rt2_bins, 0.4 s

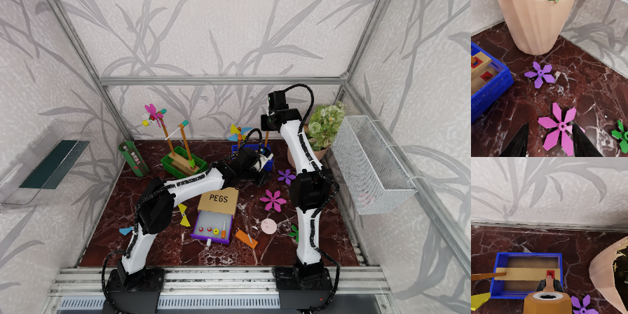R 562 -214 283, 70 4 -71, 5 -100 -1, 9. L 367 -193 172, 39 -71 -58, -79 -59 18, 42. Camera -134 -61 878, 65 0 -76, -1 -100 0

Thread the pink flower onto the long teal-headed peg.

0 128 128 128 128 127 127 255 115 108 102 158 128 103 136
